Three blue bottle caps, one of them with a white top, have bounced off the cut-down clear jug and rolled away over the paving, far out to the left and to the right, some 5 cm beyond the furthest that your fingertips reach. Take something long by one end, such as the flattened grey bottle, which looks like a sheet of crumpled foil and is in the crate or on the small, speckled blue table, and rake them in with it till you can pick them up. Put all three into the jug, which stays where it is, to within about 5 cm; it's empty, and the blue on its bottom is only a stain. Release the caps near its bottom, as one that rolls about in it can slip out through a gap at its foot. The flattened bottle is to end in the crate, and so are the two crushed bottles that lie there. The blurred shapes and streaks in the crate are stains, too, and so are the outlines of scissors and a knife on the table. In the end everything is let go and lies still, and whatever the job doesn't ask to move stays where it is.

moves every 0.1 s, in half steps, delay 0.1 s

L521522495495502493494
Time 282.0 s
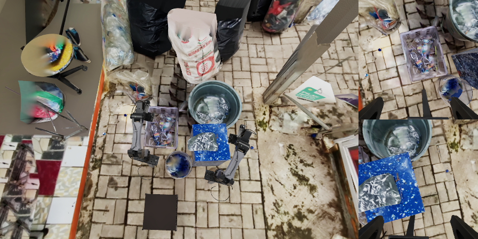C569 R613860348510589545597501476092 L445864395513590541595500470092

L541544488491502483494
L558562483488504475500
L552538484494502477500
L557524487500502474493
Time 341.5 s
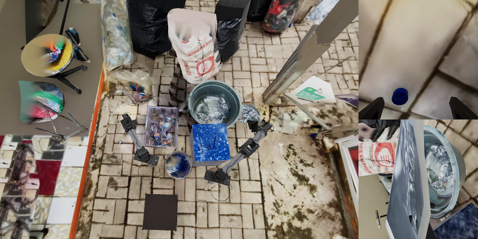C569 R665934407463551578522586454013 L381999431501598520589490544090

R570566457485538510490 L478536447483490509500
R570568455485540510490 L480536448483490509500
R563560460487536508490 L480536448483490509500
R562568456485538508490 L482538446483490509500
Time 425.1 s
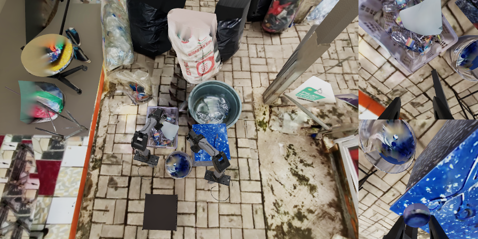C569 R541922340500599489572507569033 L459921389501600504571503430045

R416522507510508511500 L509466507507496493500
R405530502510506511500 L509466507507496493500
R418522506510506511500 L509466507507498493500
R422528508510508513500 L509470505505498493500
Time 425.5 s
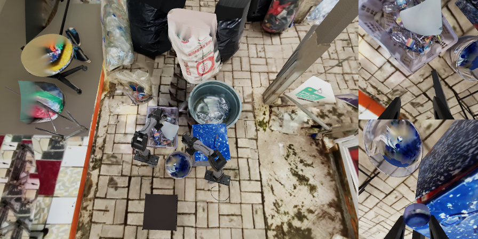C569 R532927337501599489572506570033 L459920389501600505571503430045

R422536508512508512500 L508482501
R415550501510506511500 L506492497
R429540501509504509500 L506494497
R437546499509506509500 L506494499
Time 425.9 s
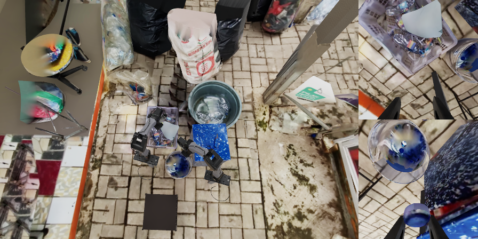C569 R524933335501600491572506569033 L460918390502600507572504430045

R441552499510506511500 L506494499
R438570493507506509500 L506494499
R452560493507504505500 L506494499
R460564492507506505500 L506494499
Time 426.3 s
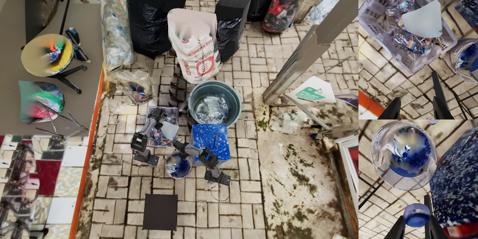C569 R517942332500600492572506570033 L460918389502600507572503430045

R462566492507506507500 L506494501
R464582487507506505500 L504494501
R471566492507504505500 L502494502
R473568492509504505500
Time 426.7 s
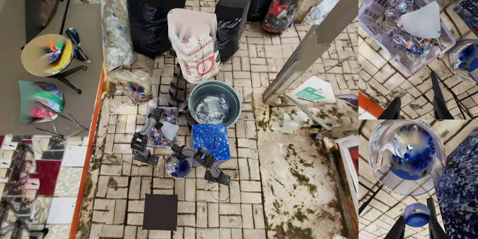C569 R513953328501600492572505569033 L460917389503600507572502431045

R473570492511504506500
R474584488511504504500
R480568491509504503500
R482568491509504505500
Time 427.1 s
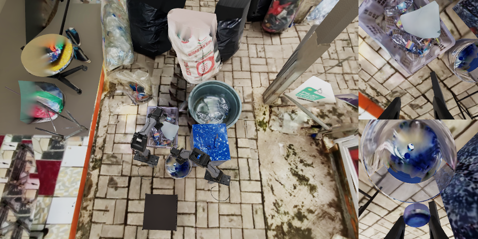C569 R512964324502600492572504569033 L460917389504600507572502431045

R483570493511506506500
R486580486511504504500
R490570485509504503500
R489558492509504505500
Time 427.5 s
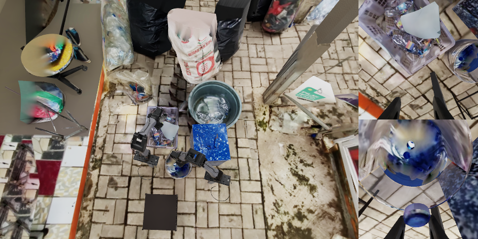C569 R512975320503600493572502569033 L460917389504600507572502431045

R485548496511504506500
R487546496511504504500
R491544493509504503500
R493536495507504503500
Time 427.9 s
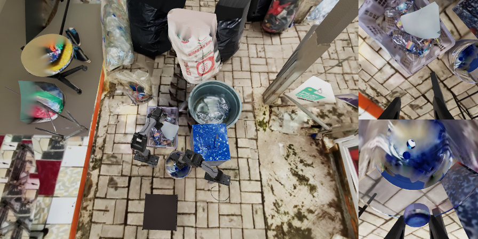C569 R512982318503600495572501569033 L460917389504600507572502431045

R492530499507504503500
R492526501507504503500
R492524499507502503500
R492524499507502503500
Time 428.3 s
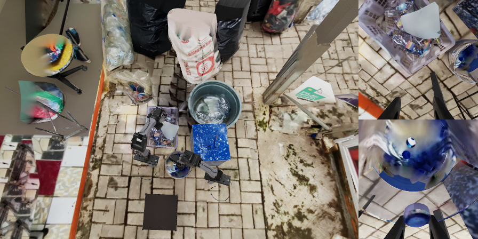C569 R512986317503600495573501568033 L460917389504600507572502431045

R492524499509502503500
R492520501507502503500
R492516503507502503500
R493510505507502503500
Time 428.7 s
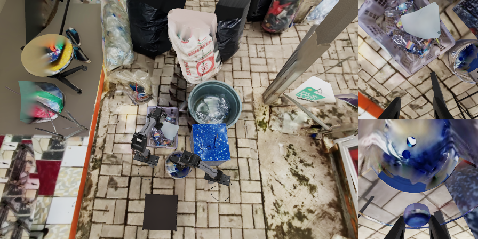C569 R512988316503600496573501569033 L460917389504600507572502431045

R493508505507504503500
R493508505506502501500
R495508505506502501500
R494508503
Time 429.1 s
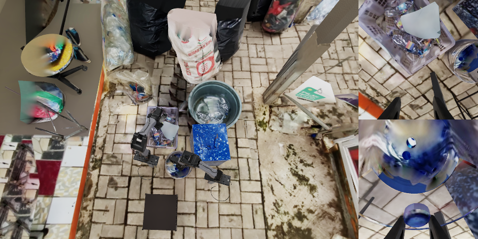C569 R512988316503600496573500568033 L460917389504600507572502431045

R494508503
R494508503
R495508505
R495508505
R495508505
R495506505
R494506503
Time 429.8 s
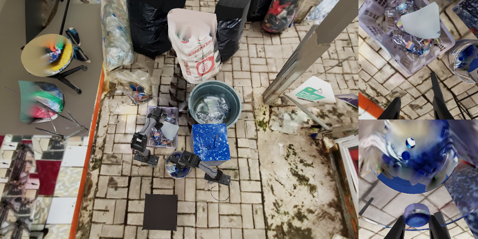C569 R512989316503600497573500568033 L460917389504600507572502431045

R494506503
R494506503
R494506503
R494506503
R494504503
R494502503
R495500505
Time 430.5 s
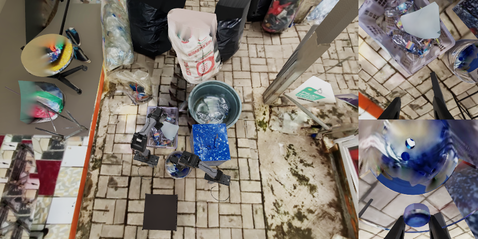C569 R512990316503600498573499568033 L460917389504600507572502431045

R496500503
R496500503
R496500503
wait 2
R496530503498500502500
R496560503
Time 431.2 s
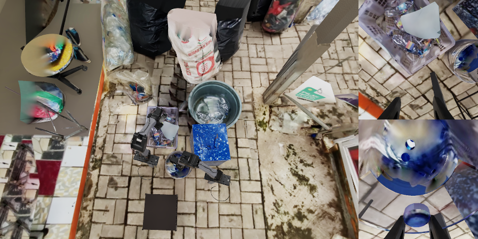C569 R512990316503600498573499568033 L460917389504600507572502431045

R494580503499502504500
R491584505499502506500
R481580509500502510500
R475578512500502512500
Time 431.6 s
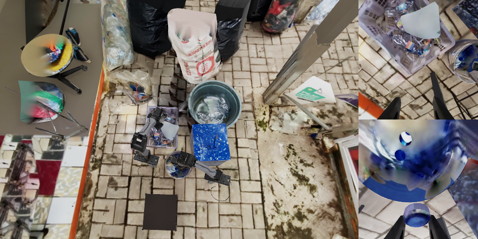C569 R514999315505600498573498568033 L460917389504600507572502431045

R477580510500500510500
R481580507499500508500
R481580505499500508500
R484580504499500508500
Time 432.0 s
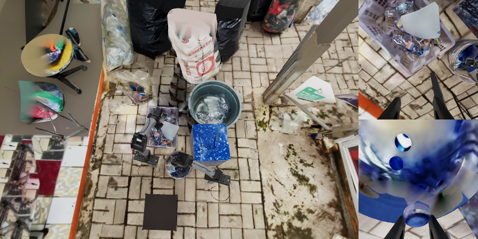C569 R513999316504600499574498568033 L460917389504600507572502431045

R486582504497500507500
R486564504497500507500
R486554504497500505500
R488546502497500505500
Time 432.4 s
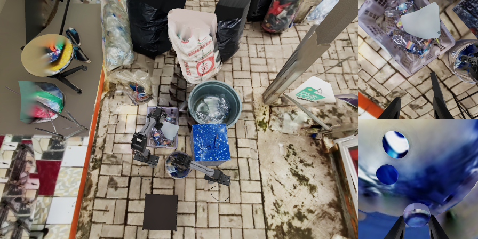C569 R513999316503600499574498568033 L460917389504600507572502431045

R486546502497500505500
R494546499
R498530498
R498514498
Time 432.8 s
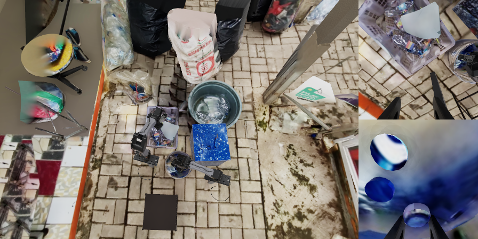C569 R512999317502600500574499568033 L460917389504600507572502431045

R496500499494500503514
R494498499496500503514
R494498499496500503510
R494498499
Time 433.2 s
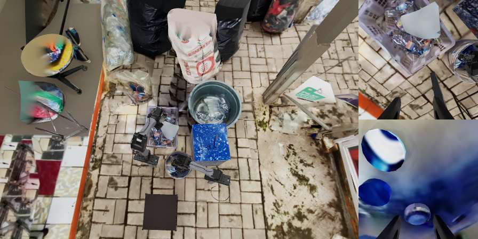C569 R512999317502600500574499568046 L460917389504600507572502431045

R494498499
R494498499
R494452499
R494406499
R486362500
R455336513500500510500
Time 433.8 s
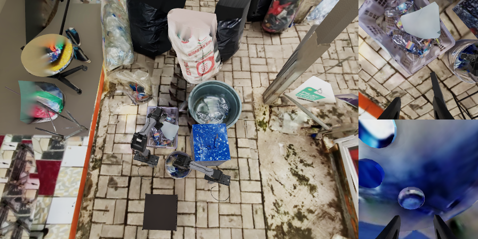C569 R518999314506600498574497568047 L460917389504600507572502431045

R435332524502500516500
R448334518500500512500
R477340506497500507500
R496346499
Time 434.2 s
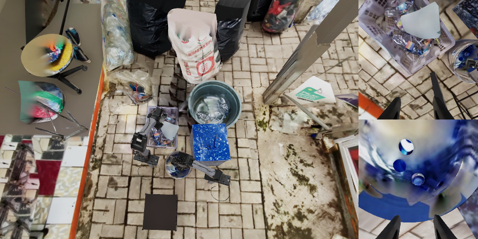C569 R512999316500600500574500568047 L460917389504600507572502431045

R514350496
R520350497
R538354500
R553356502
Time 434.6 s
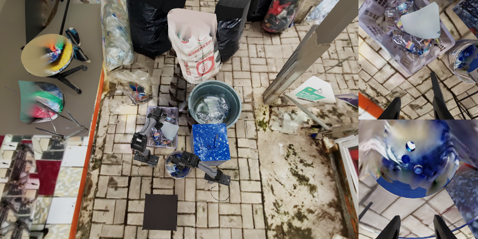C569 R512992316499600500574500568047 L460917389504600507572502431045

R545400501495498497500
R528442498495496497500
R515476494495494497500
R515486492495496495500
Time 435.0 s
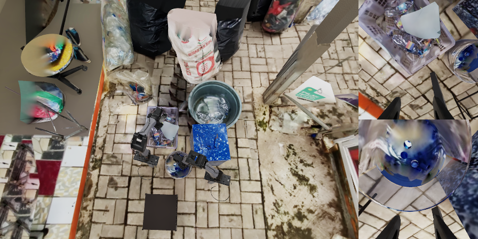C569 R517975317499600500575501566047 L460917389504600507572502431045

R511484494495496497500
R510484497496496499500
R506484497
R506484497
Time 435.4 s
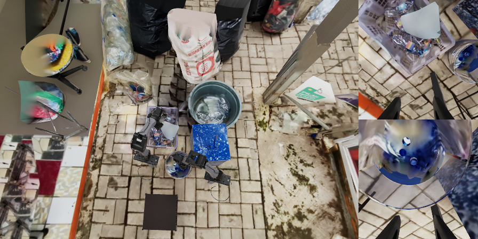C569 R518975317500600499575500566047 L460917389504600507572502431045

R506484497
R506484497
R506484497
R506484497
R504484499
R498486500
R496490503
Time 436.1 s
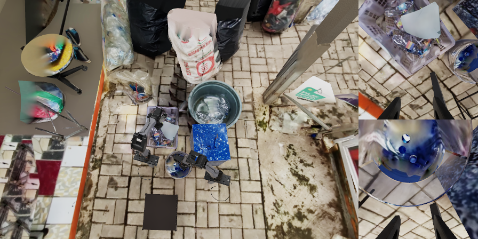C569 R519975316501600498574500567047 L460917389504600507572502431045

R496494501
R496494501
R496494501
R496494503
R496494503
R496494503
R496494503
R496496501
R496496501
hold
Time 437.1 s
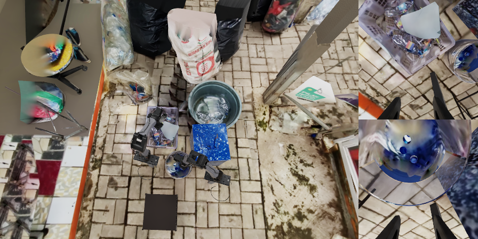C569 R519974316501600498574501568047 L460917389504600507572502431045

hold
hold
hold
hold
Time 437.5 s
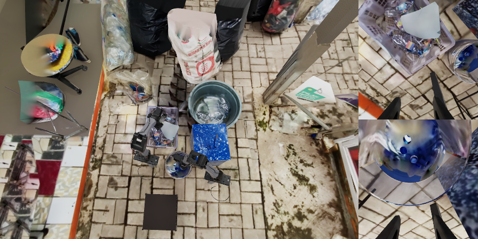C569 R519974316501600498574501568047 L460917389504600507572502431045

hold
hold
hold
hold
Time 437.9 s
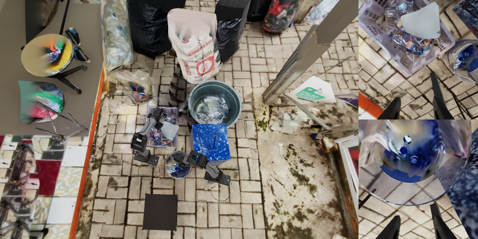C569 R519974316501600498574501568047 L460917389504600507572502431045

hold
hold
hold
hold
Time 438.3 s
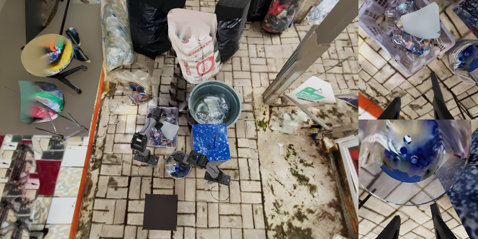C569 R519974316501600498574501568047 L460917389504600507572502431045

done
